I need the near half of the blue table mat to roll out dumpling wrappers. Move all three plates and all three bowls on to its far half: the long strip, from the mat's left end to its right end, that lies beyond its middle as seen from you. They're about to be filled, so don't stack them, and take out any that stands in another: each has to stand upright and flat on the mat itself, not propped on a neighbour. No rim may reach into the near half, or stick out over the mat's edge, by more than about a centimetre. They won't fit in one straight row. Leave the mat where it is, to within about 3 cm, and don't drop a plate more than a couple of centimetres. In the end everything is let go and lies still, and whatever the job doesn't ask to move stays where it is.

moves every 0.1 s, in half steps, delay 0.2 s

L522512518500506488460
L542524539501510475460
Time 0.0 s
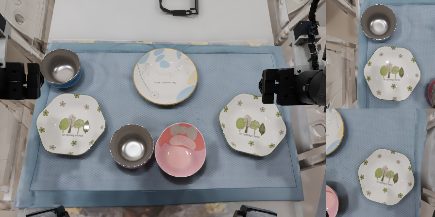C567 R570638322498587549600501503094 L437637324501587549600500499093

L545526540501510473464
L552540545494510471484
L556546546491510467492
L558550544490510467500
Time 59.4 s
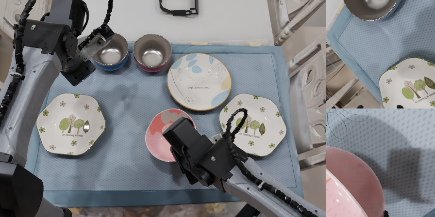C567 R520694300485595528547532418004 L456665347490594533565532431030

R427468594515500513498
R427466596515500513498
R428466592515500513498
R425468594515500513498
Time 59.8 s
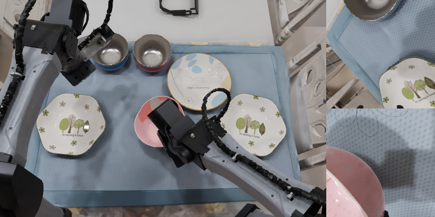C567 R512694310486595527547530417004 L456665347490594533565532431030

R427468594514498511498
R434470588514500511498
R435470586514500511498
R442470579514500511498
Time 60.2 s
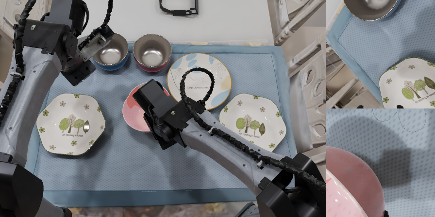C567 R503694321486595528548531418004 L456665347490594533565532431030

R445470574512500510498
R452472567512500510498
R460474557512500508498
R465474550510500508498
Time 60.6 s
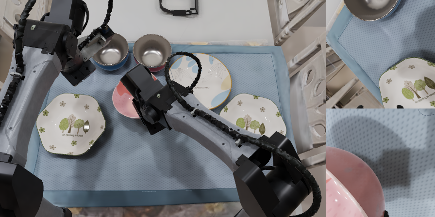C567 R497694329485594529547533418004 L456665347490594533565532431030

R470476545510500508498
R473476540510500508498
R475476538510500508498
R473474538510500508498
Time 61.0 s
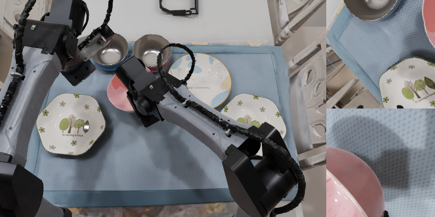C567 R494694333485594529547533418004 L456665347490594533565532431030

R471474540512500508498
R472474542512500508498
R477476537512500508498
R480476532512502508498
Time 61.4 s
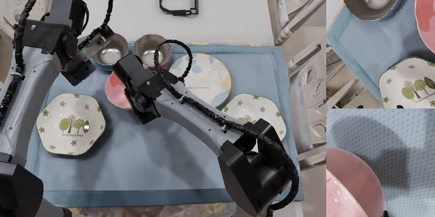C567 R493693335484594529547533418004 L456665347490594533565532431030

R483476528510502508498
R483476528510502508498
R483476528512502508498
R481476530512502508498
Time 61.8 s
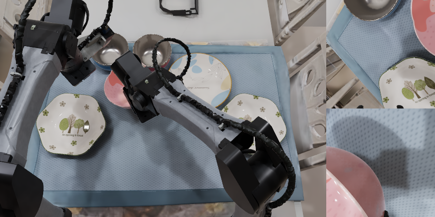C567 R492693335484594529548533419004 L456665347490594533565532431030

R485478527510502508498
R488484523509502506498
R493492514505500505498
R495498505
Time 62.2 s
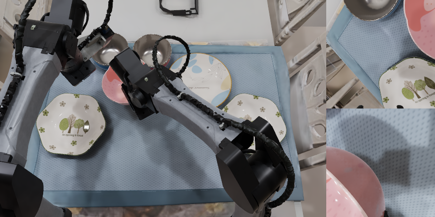C567 R490691338482593532546537419004 L456665347490594533565532431030

hold
hold
hold
hold
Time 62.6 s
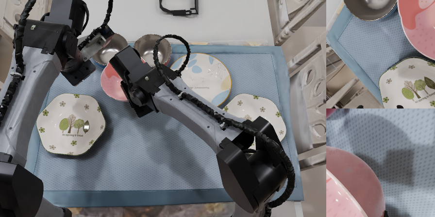C567 R490690339481592534546539420004 L456665347490594533565532431030

R497514505507500505498
R492528512514500509498
R497542507512500508498
R502538500509500504498
R498522502509500504498
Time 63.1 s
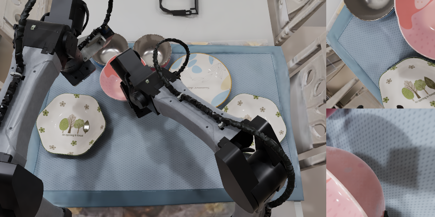C567 R490695339479591536545542421004 L456665347490594533565532431030

R499512504507500503498
R502512500
R506516497
R509524492
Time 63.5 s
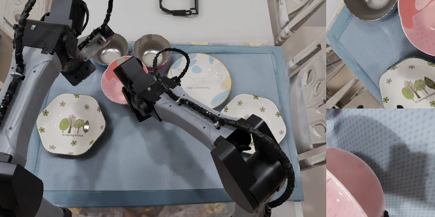C567 R489697340476589539544545422004 L456665347490594533565532431030

R509524492
R509524492497500494498
R509524492
R511522492
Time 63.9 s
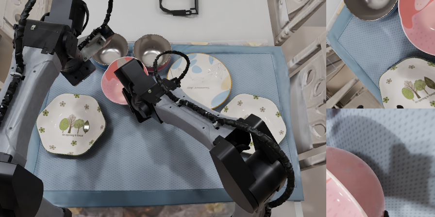C567 R489699340476589539544545422004 L456665347490594533565532431030

R509516492
R509512492
R509512492
R511512492
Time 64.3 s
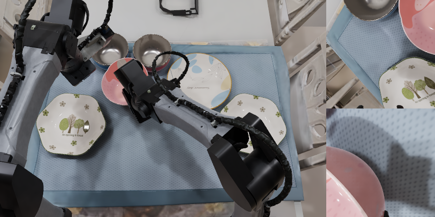C567 R489700340477590538544545422004 L456665347490594533565532431030

R509512492
R509512492
R505506495
R504502497
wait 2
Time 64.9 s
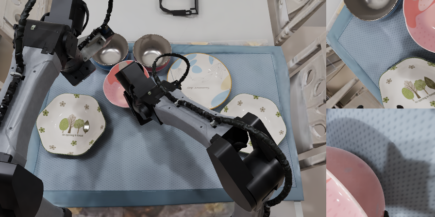C567 R490702339478590537544543421003 L456665347490594533565532431030

hold
R500498500500500500540
R500498500500500500540
R500498498500500500529
R501500496498500500505
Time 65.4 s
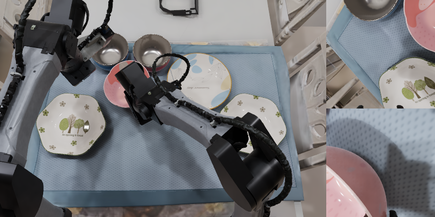C567 R490702339478590538544544422041 L456665347490594533565532431030

R503500495
R503500495
R503500495
R501500496
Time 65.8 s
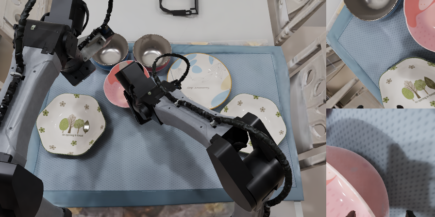C567 R490702339478590538544544422046 L456665347490594533565532431030

R501500496
R501500496
R501500496
R501500496
R516490477493498495500
R530478455486498489500
R537450452488498490500 L500510490508496511508
R536430456495498493500 L502518479514490520508
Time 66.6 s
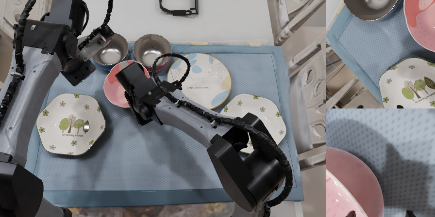C567 R492701337480591536545541421046 L456665347490594533565532431030

R527434470 L501520475514488522505
R533434479502494498485 L502516461519484523500
R542434486501492496485 L499514453523480524500
R545430489504490497492 L499522441521480524500
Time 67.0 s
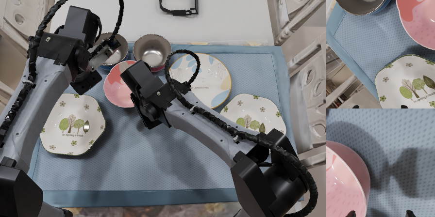C567 R498690331482592534547538421035 L458672342479591536562541433037

R546430495506492497500 L504526438519480525500
R540434496506490499500 L504530440521478522500
R538440499504490497500 L506534436521476522500
R526456499504492497500 L499522451518478517500
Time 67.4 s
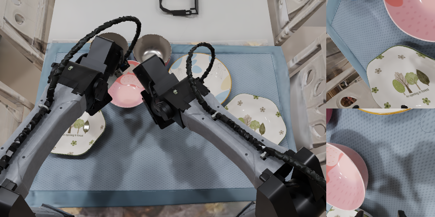C567 R505682329482592535550539423031 L461677332467586539559551437037

R523456502504492499500 L499520451520478517500
R523456504506492499500 L500524447520478517500
R528450507508494500500 L501538431518478521500
R518456509508494500500 L503538432518478521500
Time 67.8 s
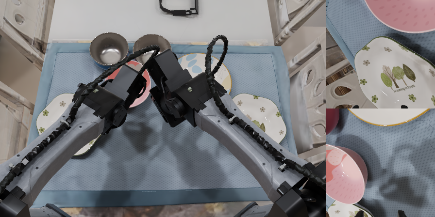C567 R510677328482592535553539424031 L465683325458581542557559443037

R505468507506496501500 L496536440516476521500
R497480507 L488532449514478522500
R496486509 L483524454512480520500
R496486509 L478516461512482518500
